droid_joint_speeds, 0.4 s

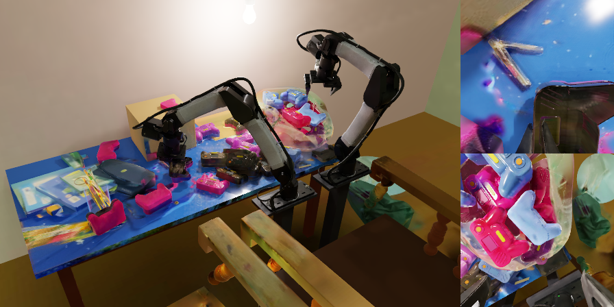R joints 0 70 82 -85 11 29, 229 -168 256, 32 -19 -93, -50 -87 0, 91. L joints 47 123 94 -51 19 78, 347 436 49, 36 -9 -93, -52 -85 -12, 8. Camera -777 828 864, 72 -42 -55, -50 -86 0

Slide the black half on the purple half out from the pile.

[0.00, 0.00, 0.00, 0.00, 0.00, 0.00, 0.00, 0.00, 0.01, 0.01, -0.01, 0.00, 0.00, 0.96]
